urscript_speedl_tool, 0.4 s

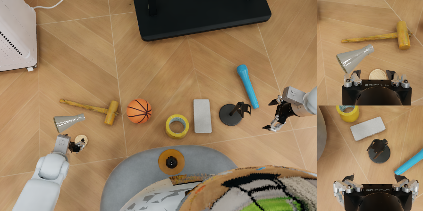R 433 1031 311, -24 97 9, 36 0 93, 102. L -365 1142 251, -5 84 54, 96 20 -21, 67. Camera 1244, 0 94 33, 100 0 0

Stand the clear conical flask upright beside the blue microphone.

speedl(in_tool([0.000, 0.000, 0.000, 0.00, 0.00, 0.00]), a=5) # right
rq_move(0) # right
speedl(in_tool([0.062, -0.054, 0.015, -0.25, 0.04, 0.96]), a=5) # left
rq_move(103) # left
